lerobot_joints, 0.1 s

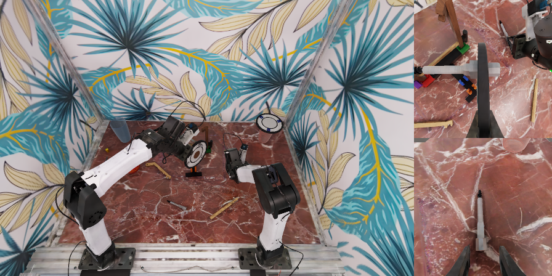R joints 18 108 51 6 30 32, 429 -251 35, 67 -30 -68, -41 -91 0, 36. L joints -37 105 98 -48 9 0, 367 -3 220, 36 -46 -81, -66 -74 13, 9. Camera -110 -60 911, 63 -2 -78, 0 -100 2
{"right_j1.pos": 18.1, "right_j2.pos": 108.0, "right_j3.pos": 51.4, "right_j4.pos": 5.8, "right_j5.pos": 29.9, "right_j6.pos": 31.7, "right_grip.pos": 39, "left_j1.pos": -37.2, "left_j2.pos": 104.7, "left_j3.pos": 98.4, "left_j4.pos": -48.1, "left_j5.pos": 8.7, "left_j6.pos": 0.0, "left_grip.pos": 9}

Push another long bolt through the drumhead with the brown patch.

{"right_j1.pos": 17.6, "right_j2.pos": 111.9, "right_j3.pos": 51.9, "right_j4.pos": 9.4, "right_j5.pos": 28.8, "right_j6.pos": 30.5, "right_grip.pos": 40, "left_j1.pos": -37.2, "left_j2.pos": 104.7, "left_j3.pos": 98.4, "left_j4.pos": -48.1, "left_j5.pos": 8.7, "left_j6.pos": 0.0, "left_grip.pos": 0}
